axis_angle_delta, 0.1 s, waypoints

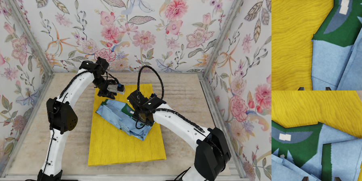R 292 -104 150, 41 3 -91, -37 -91 -20, 28. L 434 59 145, 0 -46 -89, -96 26 -14, 23. Camera -133 -64 877, 64 0 -77, 0 -100 0

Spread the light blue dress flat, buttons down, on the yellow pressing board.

right position: 0.5 0.0 -1.0; rotation: 0.06 -0.77 0.63 0.2; gripper: 2.7
left position: 0.0 -1.0 -1.0; rotation: -0.63 0.11 0.77 0.5; gripper: 2.3
